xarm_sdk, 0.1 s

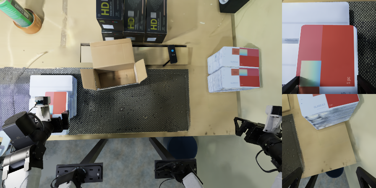R 238 -456 215, 47 -12 -88, -26 -97 -1, 94. L 283 307 98, 50 3 -87, 1 -100 -3, 90. Camera 302 10 769, 9 -9 -99, -1 -100 9
right.set_servo_cartesian([237.8, -456.0, 214.9, -179.3, -28.9, -15.5])
right.set_gripper_position(844)
left.set_servo_cartesian([283.5, 306.8, 98.4, -178.2, -29.9, -0.3])
left.set_gripper_position(805)

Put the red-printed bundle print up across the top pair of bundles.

right.set_servo_cartesian([237.9, -456.0, 214.9, -179.3, -28.9, -15.5])
right.set_gripper_position(850)
left.set_servo_cartesian([334.2, 333.7, 119.0, -177.3, -37.2, -0.5])
left.set_gripper_position(441)
